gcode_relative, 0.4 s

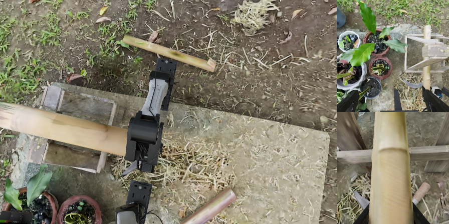R 108 20 352, 67 7 -74, -1 -100 -10, 49. L 277 288 805, 47 -1 -88, -1 -100 0, 95. Camera -75 3 1472, 3 -15 -99, -98 -20 0

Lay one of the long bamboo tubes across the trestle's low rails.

T1 G91 G1 X3.1 Y4.5 Z-8.1 A1.0 B2.1 C-0.5 S6.7
T2 G91 G1 X0.0 Y0.0 Z0.0 A0.0 B0.0 C0.0 S94.6
